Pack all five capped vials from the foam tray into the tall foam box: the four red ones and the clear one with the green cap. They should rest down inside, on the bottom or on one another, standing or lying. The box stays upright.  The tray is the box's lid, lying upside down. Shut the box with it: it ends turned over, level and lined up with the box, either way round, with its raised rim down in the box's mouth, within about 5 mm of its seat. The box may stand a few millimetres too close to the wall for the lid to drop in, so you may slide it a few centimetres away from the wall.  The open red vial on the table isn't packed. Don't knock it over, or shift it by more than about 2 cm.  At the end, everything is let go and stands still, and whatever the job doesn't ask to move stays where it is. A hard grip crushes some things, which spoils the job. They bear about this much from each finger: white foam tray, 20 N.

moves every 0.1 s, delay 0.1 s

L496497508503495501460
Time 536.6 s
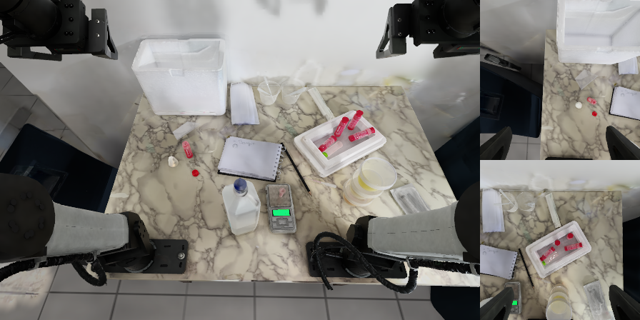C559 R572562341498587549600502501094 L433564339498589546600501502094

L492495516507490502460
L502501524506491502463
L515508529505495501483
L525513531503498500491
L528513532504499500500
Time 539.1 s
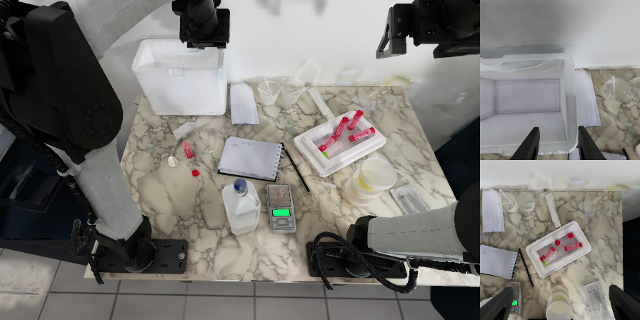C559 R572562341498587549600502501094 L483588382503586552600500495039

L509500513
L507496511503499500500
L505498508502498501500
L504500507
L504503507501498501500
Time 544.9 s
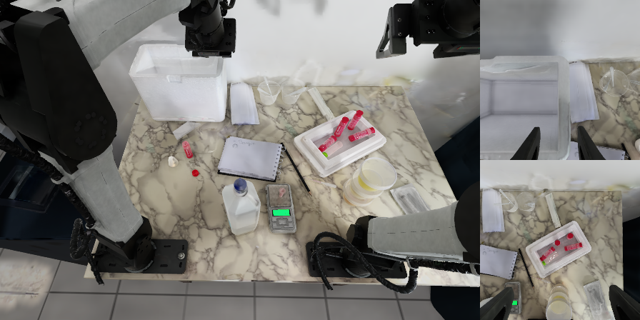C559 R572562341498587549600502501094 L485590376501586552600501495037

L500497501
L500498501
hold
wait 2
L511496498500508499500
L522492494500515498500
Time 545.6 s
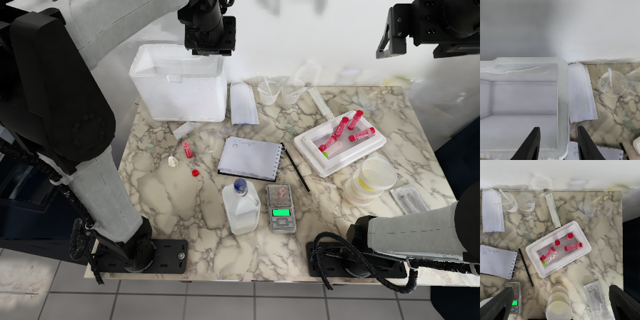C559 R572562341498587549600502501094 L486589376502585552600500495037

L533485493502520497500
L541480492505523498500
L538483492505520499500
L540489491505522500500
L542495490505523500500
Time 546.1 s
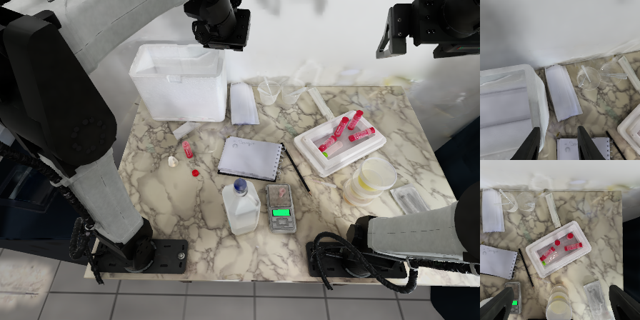C559 R572562341498587549600502501094 L496583374515583553597497476037

L536498493504520500500
L539505493504520500500
L541512493503521501500
L540515494502520501500
L543523491501521502500
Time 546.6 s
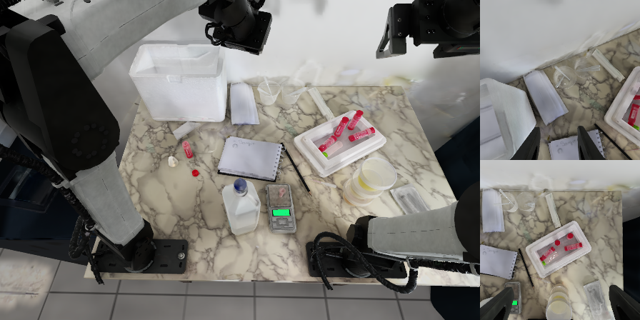C559 R572562341498587549600502501094 L508581370528581551589498455038

L545531491500522503500
L542535493500520503500
L545539491500521503500
L547539490500522503500
L543535491500520502500
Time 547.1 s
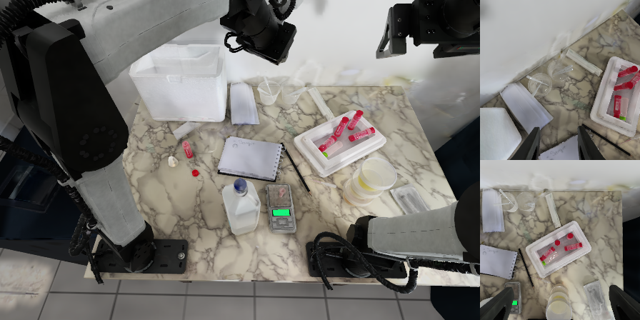C559 R572562341498587549600502501094 L522584366539579547577499437038

L546532491502521502500
L548528491503522501500
L543525493503520500500
L546527492503521500500
L547526491503522500500
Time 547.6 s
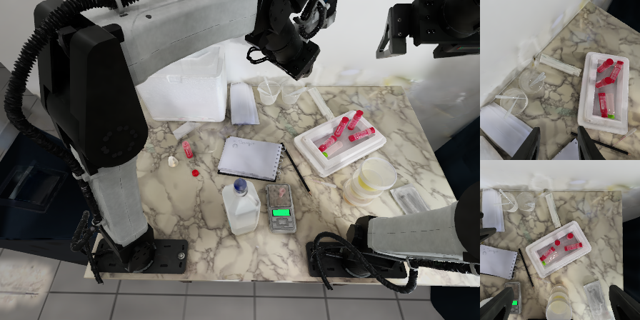C559 R572562341498587549600502501094 L537590361549578538560501420038

L545525492503521500500
L546529489503522500500
L546533488502524500500
L541531490502521500500
L541536487500523502500
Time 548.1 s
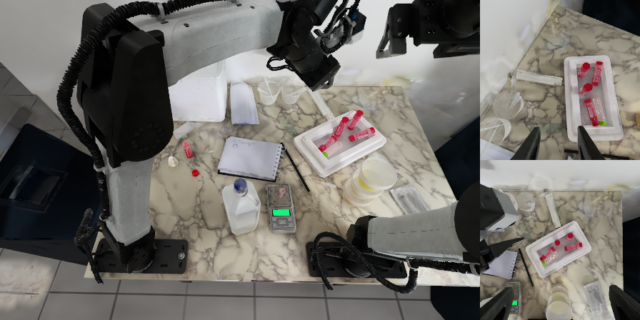C559 R572562341498587549600502501094 L549594358557577529542503409038

L540540484499524503500
L533536486499521503500
L528542483497522505500
L523543482497521505500
L523543483496521505500
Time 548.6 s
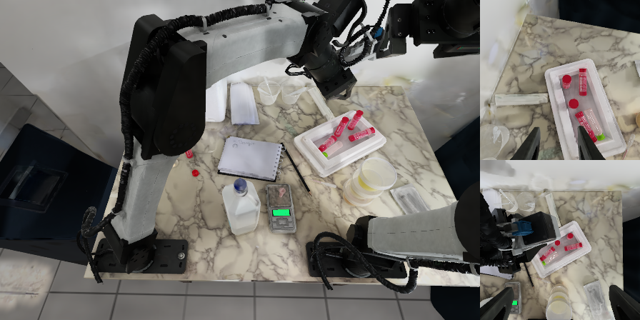C559 R572562341498587549600502501094 L562600355563576517520506402038

L519545485496518506500
L516543488497515506500
L512540490497512506500
L510538491497510506500
L509536492497509505500
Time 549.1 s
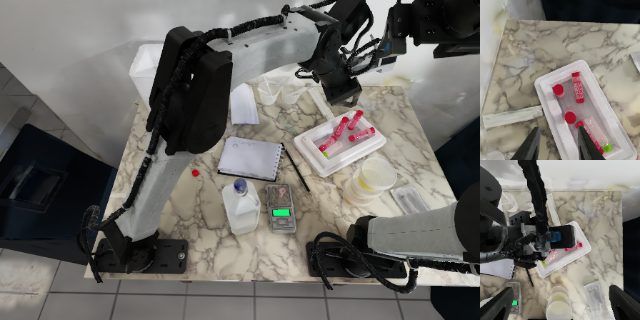C559 R572562341498587549600502501094 L568606355563577510507507401038

L508536491497509505500
L506538490495508506500
L505539489495507506500
L503538489494506506500
L502536488494505506500
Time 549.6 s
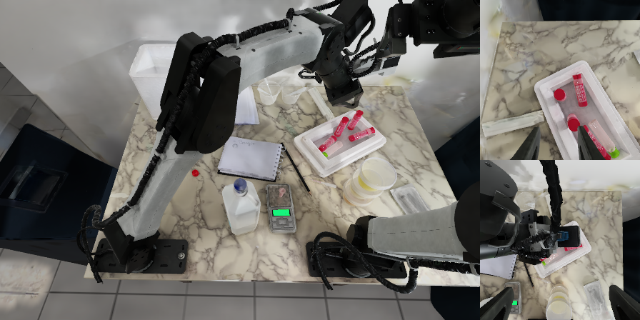C559 R572562341498587549600502501094 L569608356562578509503508400038

L502535488495505505500
L502533489495504505500
L502532489495504505500
L502532489495504505500
L502532489495504505500
L502530490495504504500
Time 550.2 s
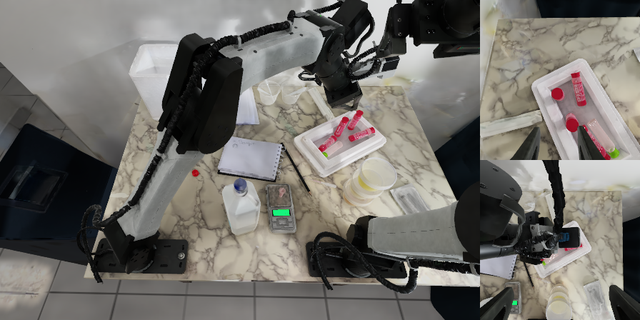C559 R572562341498587549600502501094 L570611355561579506502507400038

L500522493496503503500
L498511496498502502500
L497504498
L498502499
L498501499
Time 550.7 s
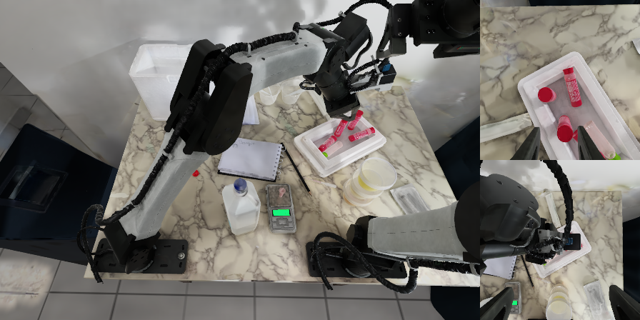C559 R572562341498587549600502501094 L570617353559581502499504400038

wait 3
L500498501
L500498501
L500498501
L500498501
L500498501
L500509501499500501500
L499520500498500503500
L499525500497500504500
L499531500497500504500
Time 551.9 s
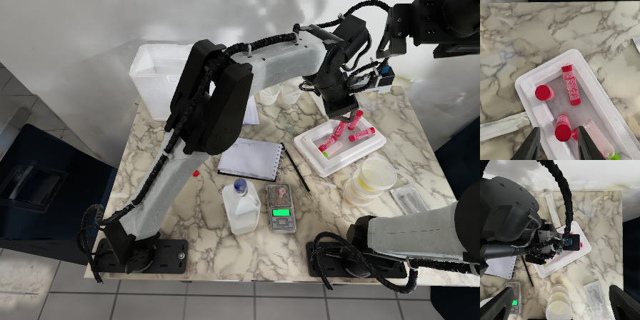C559 R572562341498587549600502501094 L570618352558581501499503400038

L499527500497500504500
L500520501
L501512501500500501471
L501508502500500501471
L501507502500500500485
